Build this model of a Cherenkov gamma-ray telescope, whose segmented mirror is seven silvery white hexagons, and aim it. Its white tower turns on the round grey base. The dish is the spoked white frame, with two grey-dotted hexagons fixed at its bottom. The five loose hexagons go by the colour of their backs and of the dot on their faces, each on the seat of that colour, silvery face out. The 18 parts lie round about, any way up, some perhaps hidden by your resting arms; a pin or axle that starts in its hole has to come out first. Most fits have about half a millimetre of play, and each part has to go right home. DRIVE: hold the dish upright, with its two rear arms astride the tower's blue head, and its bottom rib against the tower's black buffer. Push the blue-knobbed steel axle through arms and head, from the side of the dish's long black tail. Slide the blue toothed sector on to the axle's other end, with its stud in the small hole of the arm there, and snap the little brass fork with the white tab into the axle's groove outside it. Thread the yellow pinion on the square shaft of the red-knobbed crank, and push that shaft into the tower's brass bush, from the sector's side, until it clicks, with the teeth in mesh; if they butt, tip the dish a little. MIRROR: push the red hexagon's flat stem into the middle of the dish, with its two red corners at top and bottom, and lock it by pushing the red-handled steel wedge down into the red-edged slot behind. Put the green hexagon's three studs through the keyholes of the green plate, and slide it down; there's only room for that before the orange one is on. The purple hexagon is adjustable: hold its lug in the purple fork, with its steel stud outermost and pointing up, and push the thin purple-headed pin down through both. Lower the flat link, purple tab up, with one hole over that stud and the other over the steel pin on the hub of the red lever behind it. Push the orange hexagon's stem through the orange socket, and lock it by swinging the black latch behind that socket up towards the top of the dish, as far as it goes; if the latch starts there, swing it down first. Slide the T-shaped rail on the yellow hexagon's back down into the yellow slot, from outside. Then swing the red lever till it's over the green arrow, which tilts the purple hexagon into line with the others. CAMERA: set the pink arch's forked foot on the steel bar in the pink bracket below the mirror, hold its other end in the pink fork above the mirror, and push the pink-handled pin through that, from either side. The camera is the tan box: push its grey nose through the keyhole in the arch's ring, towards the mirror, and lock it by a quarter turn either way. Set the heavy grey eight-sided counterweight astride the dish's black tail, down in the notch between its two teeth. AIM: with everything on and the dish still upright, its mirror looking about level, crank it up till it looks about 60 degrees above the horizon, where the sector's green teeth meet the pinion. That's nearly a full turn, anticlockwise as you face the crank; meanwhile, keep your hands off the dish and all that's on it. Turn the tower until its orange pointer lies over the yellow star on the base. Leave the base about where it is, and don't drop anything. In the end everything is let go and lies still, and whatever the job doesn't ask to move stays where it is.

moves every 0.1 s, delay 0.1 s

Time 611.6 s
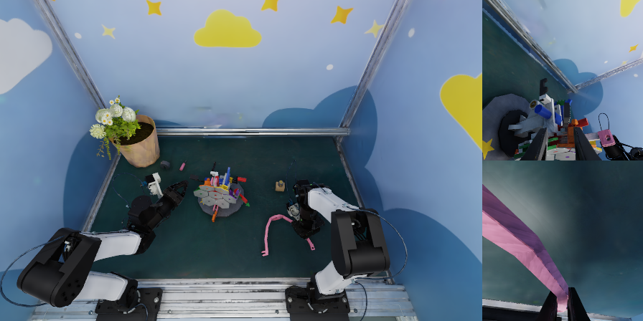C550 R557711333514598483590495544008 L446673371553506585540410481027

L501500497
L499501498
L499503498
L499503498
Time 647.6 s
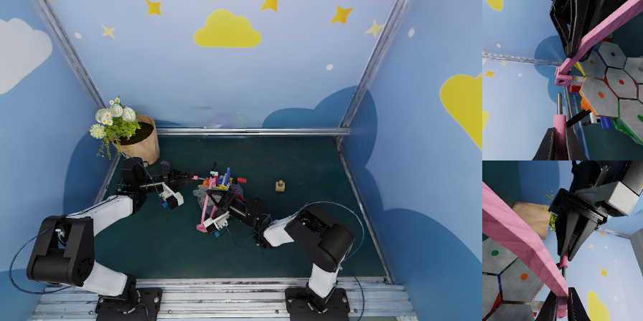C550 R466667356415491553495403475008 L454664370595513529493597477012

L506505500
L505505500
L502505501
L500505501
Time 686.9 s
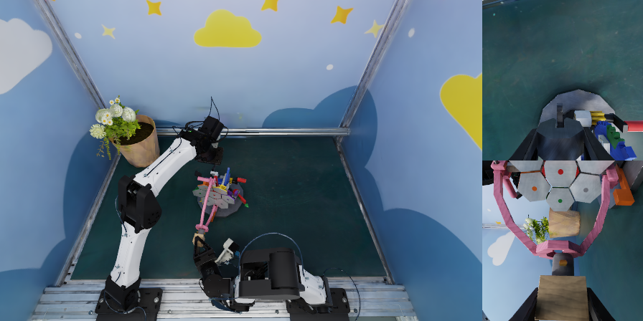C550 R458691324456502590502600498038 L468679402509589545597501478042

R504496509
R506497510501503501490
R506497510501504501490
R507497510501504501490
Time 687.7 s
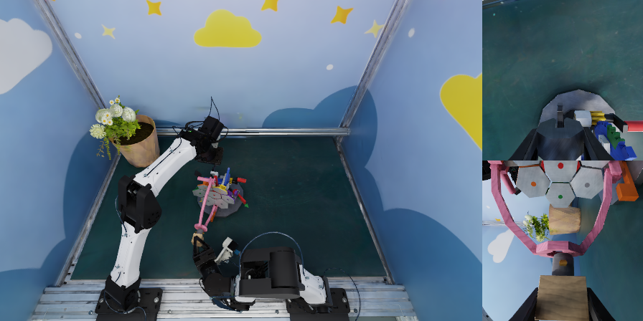C550 R457691324453502588502600498038 L468679402509589545597501478042

R507497509501505501490
R507498509500505500490
R507499509500505500490
R507499508500505500490
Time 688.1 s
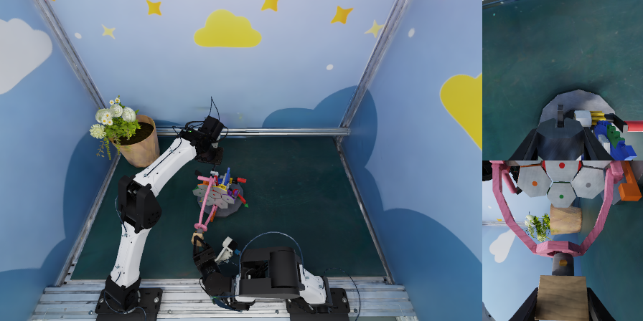C550 R457690324453502588501600499038 L468679402509589545597501478042

R507500508500505500490
R507499508500505500490
R507500508500505500490
R507500508500505500490
R507499508500505500490
R507499508500505500490
R507500508500505500490
R507500505500505500490
R506500502500506500490
R506500498500506500490
R505500495500506500490
R503500492500505500490
R500500490500503500490
R498500490
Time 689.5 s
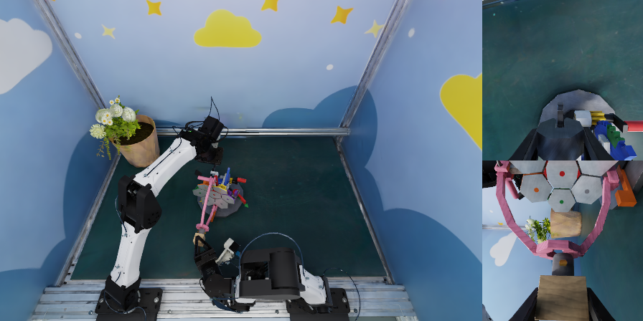C550 R459690324457502590501600499038 L468679402509589545597501478042

R495500488
R493499487
R492500489
R491500489500497500490
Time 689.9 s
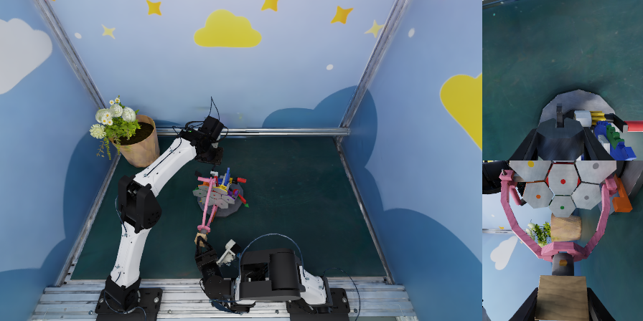C550 R460690324461501592501600499038 L468679402509589545597501478042

R490501490500495499490
R490501491500495499490
R490501492500495499490
R490501493500495499490
R490501492500495499490
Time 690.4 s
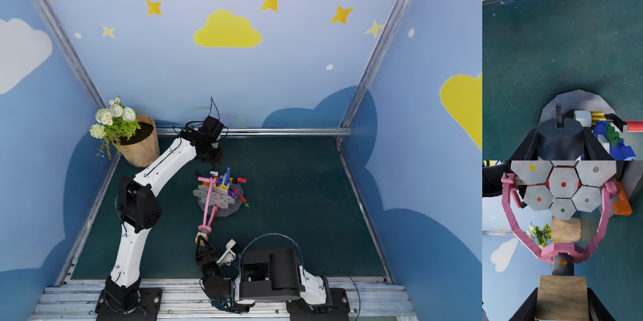C550 R461690325462501592501600499038 L468679402509589545597501478042

R490501492499495500490
R490501491499495500490
R490501491499495500490
R490501491499495500490
R490501491499495500490
R491501491500495500490
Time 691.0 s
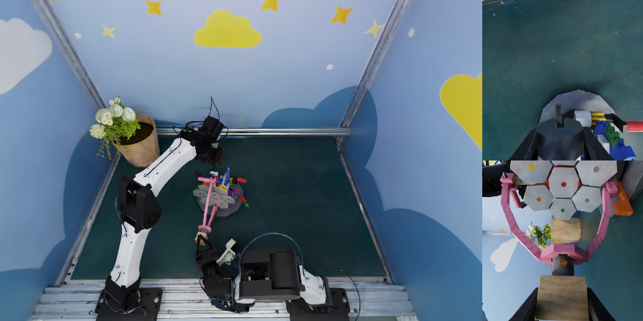C550 R461690325462501592501600499038 L468679402509589545597501478042

R492500491500495500490
R494500493500496500490
R495500494
R496499496
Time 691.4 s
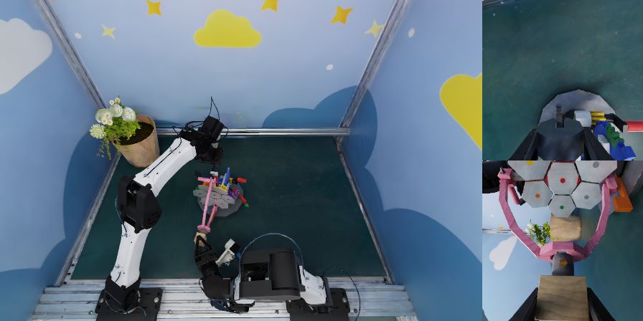C550 R460690324460502592502600499038 L468679402509589545597501478042

R498499498
hold
hold
hold
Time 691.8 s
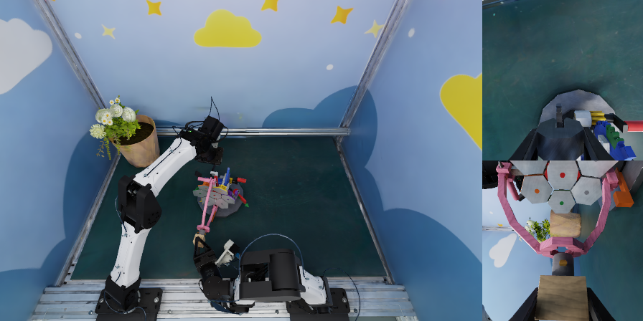C550 R459690323458502591502600499038 L468679402509589545597501478042

R501498500
R501497500
R501497500
R501497500
R501497500
R501497500
R501497500
R501498501
R501499501
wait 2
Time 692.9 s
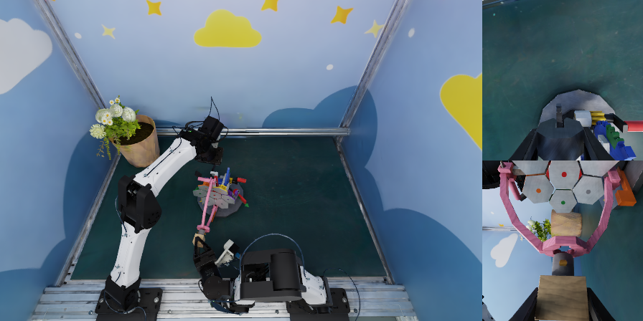C550 R459689323458501591501600499038 L468679402509589545597501478042

R502500501
R502501501
R502501502
R502501502
R502501502
R502502502
R502501503
R502502504
R502501505
R503502505
R502502504
R502502503
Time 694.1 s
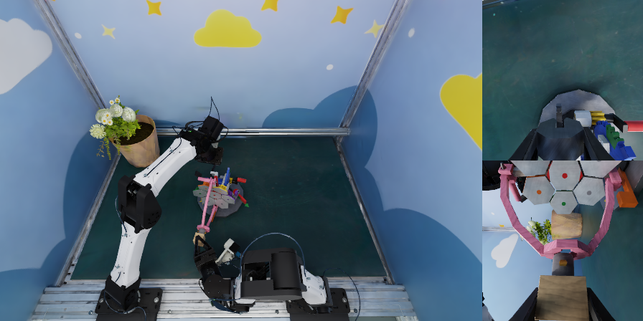C550 R459689324458501591501600499038 L468679402509589545597501478042

R501501503
R502501503
R502501502
R502501502
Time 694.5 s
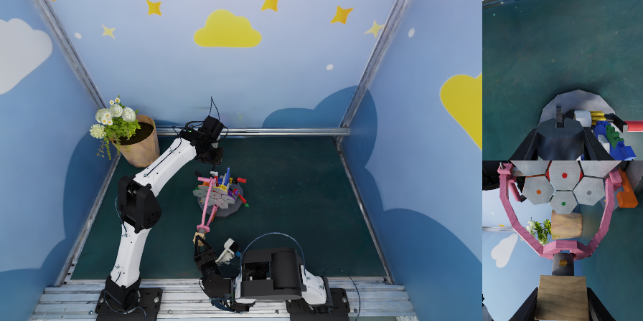C550 R459689324458501591501600499038 L468679402509589545597501478042

R501501502
hold
hold
hold
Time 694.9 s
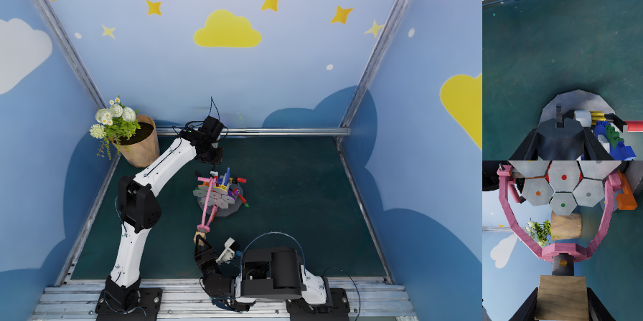C550 R459690325458502591501600499038 L468679402509589545597501478042

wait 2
R501500501
R501501502
R501501503
R500500504
R500500504
R501500504
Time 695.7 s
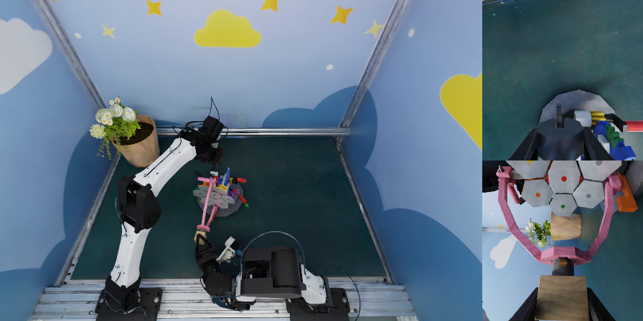C550 R460690326458502591501600499038 L468679402509589545597501478042

R501500504
R501500504
R500499504
R500499504
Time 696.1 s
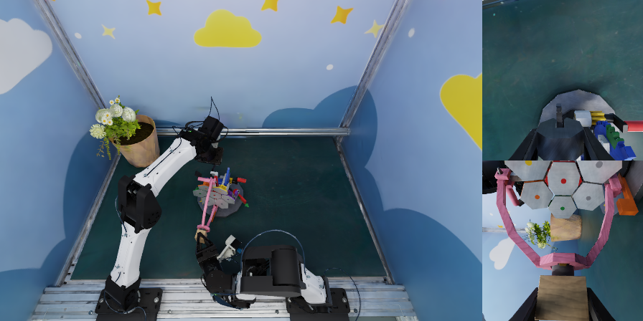C550 R460690327458502591501600499038 L468679402509589545597501478042

R501500505
R501500505
R501499505
R501499505
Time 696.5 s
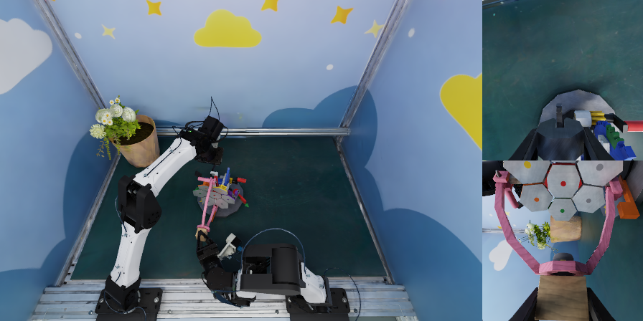C550 R461690329458502591501600499038 L468679402509589545597501478042

R500499503
hold
hold
R501500501
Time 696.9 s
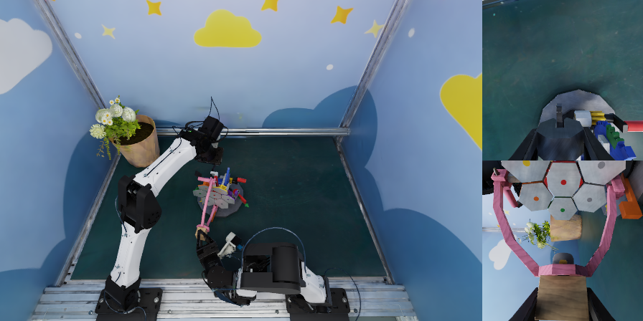C550 R460690329457502590501600499038 L468679402509589545597501478042

R502500502
R502500502
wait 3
L500502502
L500504503500501499490
L500507503
L500510503
L499510502
L500507501
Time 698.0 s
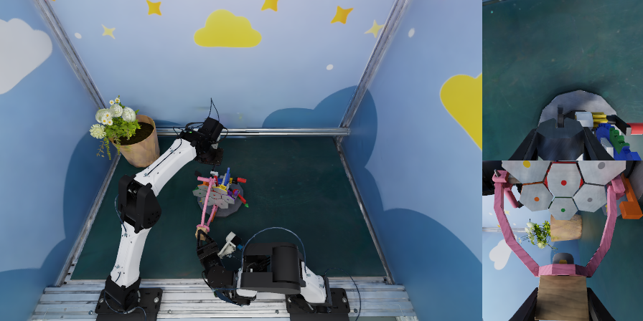C550 R460690329457502590501600499038 L468681402510589544597501478042

L501502501
L501498502
L501495502
L501495502
